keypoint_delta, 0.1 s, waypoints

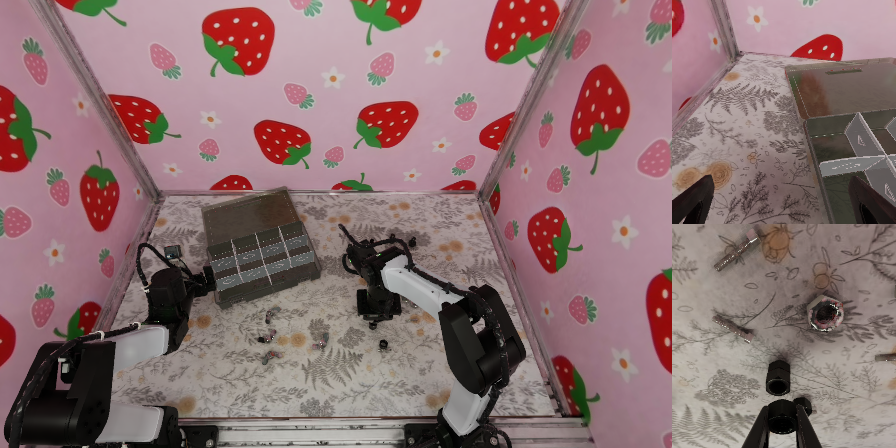R 101 834 371, 1 100 -2, 100 -1 0, 20. L -389 787 486, -21 39 90, 98 2 22, 95. Camera 892, 0 78 63, 100 0 0

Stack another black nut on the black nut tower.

R496508501510500502490501502 L500500500500500500500499500
